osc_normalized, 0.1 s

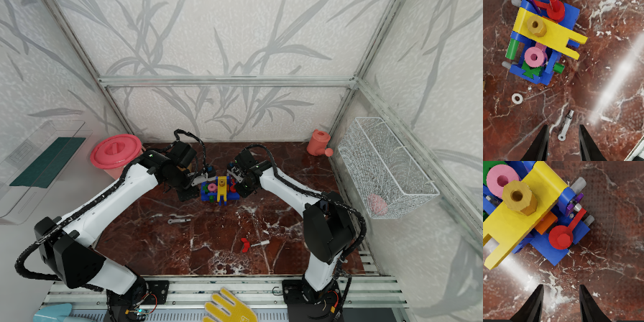R 358 -64 105, 29 25 -92, 71 -71 3, 37. L 296 116 186, 19 -22 -96, -89 -44 -8, 27. Camera -53 -57 797, 64 0 -77, 0 -100 0

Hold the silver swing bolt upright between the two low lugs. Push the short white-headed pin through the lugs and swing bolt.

[-0.104, -0.116, -0.064, 0.018, 0.044, 0.159, 0.22, -0.012, 0.006, -0.133, 0.157, 0.037, -0.081, 0.43]
